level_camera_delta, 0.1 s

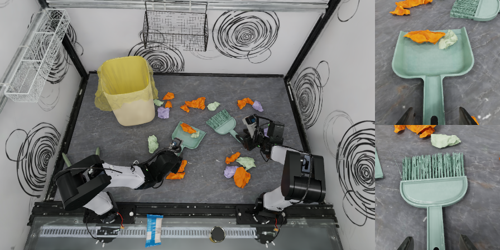R 272 934 502, -51 58 63, 81 7 59, 44. L -30 932 404, 38 56 73, 87 6 -50, 43. Camera 986, 2 86 51, 100 -2 0

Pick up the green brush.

R495485503507496501500 L503475512507494490501
